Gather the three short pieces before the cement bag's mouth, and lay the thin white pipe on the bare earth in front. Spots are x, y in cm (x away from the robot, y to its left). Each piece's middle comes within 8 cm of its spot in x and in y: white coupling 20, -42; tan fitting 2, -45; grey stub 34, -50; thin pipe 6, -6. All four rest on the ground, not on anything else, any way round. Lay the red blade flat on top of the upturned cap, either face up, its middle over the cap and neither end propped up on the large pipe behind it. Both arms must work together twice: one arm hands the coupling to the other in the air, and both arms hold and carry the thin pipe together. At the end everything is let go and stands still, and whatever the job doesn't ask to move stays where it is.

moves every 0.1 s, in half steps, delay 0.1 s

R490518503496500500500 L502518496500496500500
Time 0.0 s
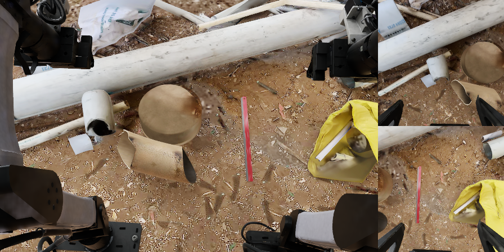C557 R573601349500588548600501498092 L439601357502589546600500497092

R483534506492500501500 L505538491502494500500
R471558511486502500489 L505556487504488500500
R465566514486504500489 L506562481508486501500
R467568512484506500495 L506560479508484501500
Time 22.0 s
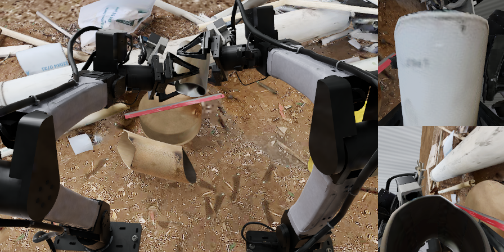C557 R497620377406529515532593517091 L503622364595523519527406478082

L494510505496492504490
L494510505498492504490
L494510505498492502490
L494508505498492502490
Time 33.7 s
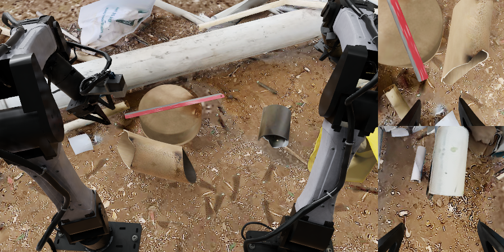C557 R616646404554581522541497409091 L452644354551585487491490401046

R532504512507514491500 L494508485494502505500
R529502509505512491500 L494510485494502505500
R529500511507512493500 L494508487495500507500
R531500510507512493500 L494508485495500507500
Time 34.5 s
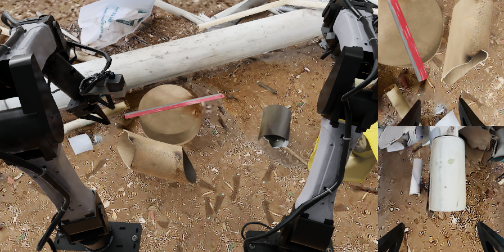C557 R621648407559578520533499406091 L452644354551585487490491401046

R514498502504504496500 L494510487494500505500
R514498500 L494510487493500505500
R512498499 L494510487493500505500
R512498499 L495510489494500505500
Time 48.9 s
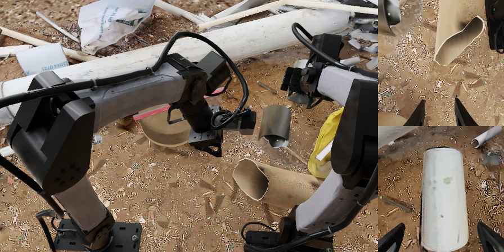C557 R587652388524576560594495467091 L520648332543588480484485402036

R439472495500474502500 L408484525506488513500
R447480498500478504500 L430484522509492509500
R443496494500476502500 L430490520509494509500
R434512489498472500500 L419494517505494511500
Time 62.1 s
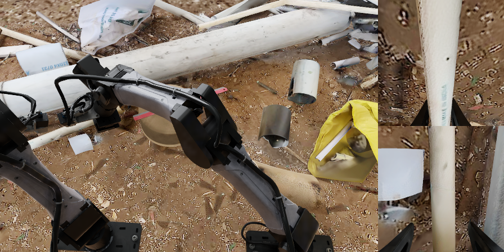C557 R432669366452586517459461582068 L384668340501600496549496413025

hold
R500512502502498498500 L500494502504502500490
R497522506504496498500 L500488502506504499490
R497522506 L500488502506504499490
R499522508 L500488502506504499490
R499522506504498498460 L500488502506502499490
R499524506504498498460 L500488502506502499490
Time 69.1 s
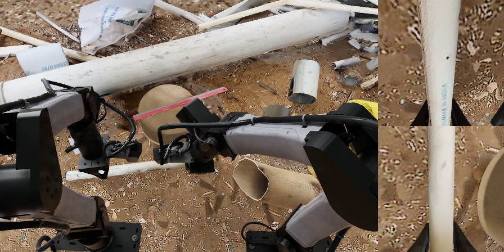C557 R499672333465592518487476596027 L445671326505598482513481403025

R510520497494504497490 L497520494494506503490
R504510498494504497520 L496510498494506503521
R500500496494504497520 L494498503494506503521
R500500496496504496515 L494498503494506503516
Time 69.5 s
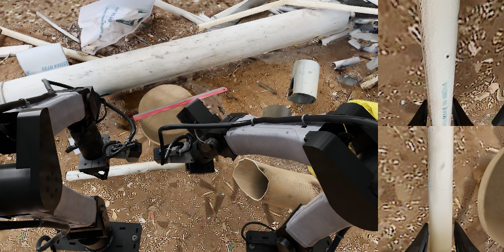C557 R499672333465592519488476596038 L445672326505598481513481403037

R500504498 L495498509
R504496502 L496490515
R508490503 L496482519
R516456500 L495448525
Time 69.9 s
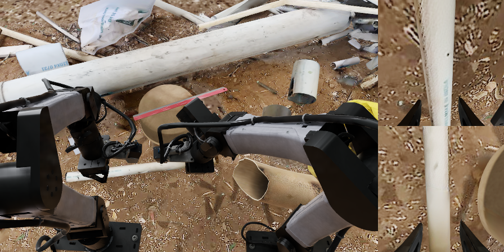C557 R500672333466592517490478597045 L445671325505598480512480403045

R522420495 L492420531
R520386502507498507500 L488398540505502506500
R515368506511498511500 L487388544509502505500
R520368500511496511500 L487382542509502505500
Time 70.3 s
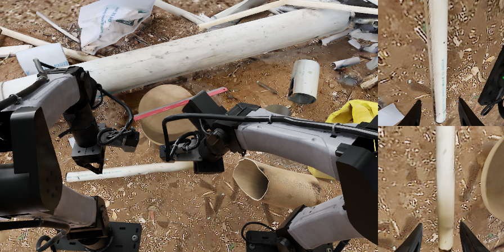C557 R506662328471595513490483598045 L445658327506597477511476404045

R523370493509494509500 L487382542509502505500
R510408501509494509500 L488422534509502505500
R495446509509494511500 L491464525507502505500
R493480507505496506500 L491492511
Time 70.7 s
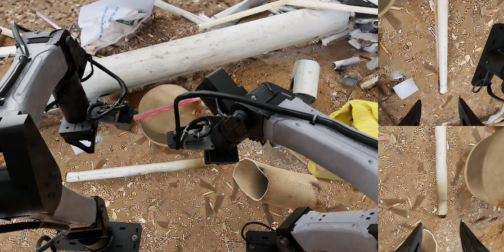C557 R510645327468593516490480597045 L445642332505598481511480403045

R496486504502496504500 L491494509
R496486504502496504500 L491494509
R496486504502496504500 L491494509
R494486505502496504500 L491494509
R494486505502496504500 L491494509
R494486505502498504500 L493496507
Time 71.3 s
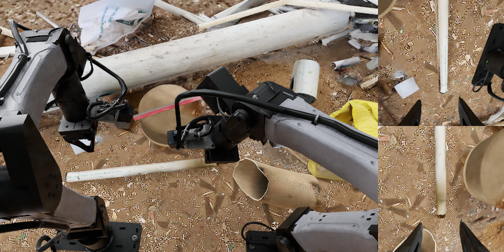C557 R510645327468593516490480597045 L445641332505598481511481402045

R494488505 L493498505
R494488505 L494500503
R494488505 L496500502
R495488507
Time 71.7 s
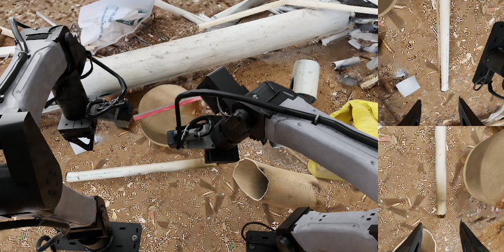C557 R510645327468593516490480597045 L444641333504598481511480402045

R494488505
R494488505
R496490504
R496490504
R496492502
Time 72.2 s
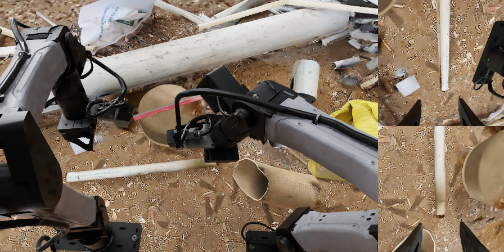C557 R510644327468593516490479597045 L444641333504598481511480403045

R496492502
R496492502
R496492502
R496492502
R496492502
R498494502
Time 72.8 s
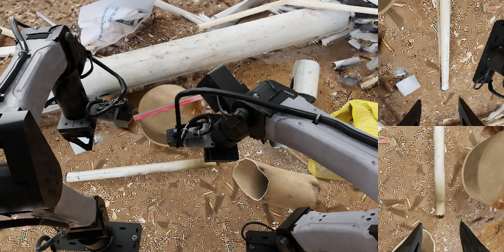C557 R510644327467593517490479597045 L444641333503598481511480403045

hold
hold
hold
hold
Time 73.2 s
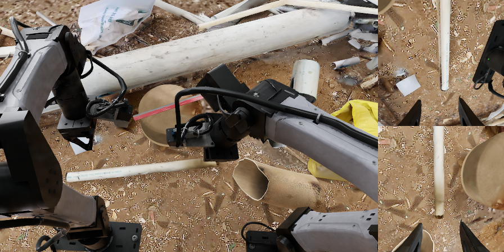C557 R510643327467593517490479597045 L444641333503598481511480403045

hold
hold
hold
hold
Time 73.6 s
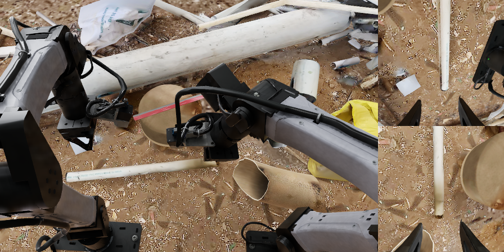C557 R510643327467593517489479597045 L444641333503598481511480403045

hold
hold
hold
hold
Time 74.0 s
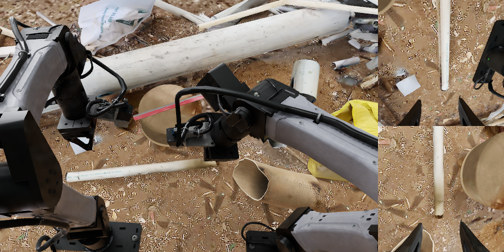C557 R510643327467593517489479597045 L444641333503598481511480403045

hold
hold
hold
hold
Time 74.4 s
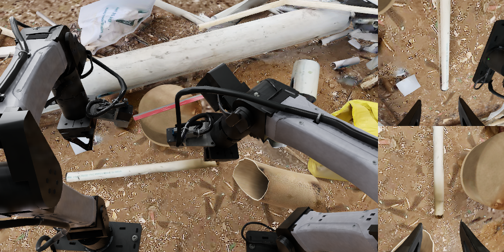C557 R510643327467593517489479597045 L444641333503598481511480403045

done
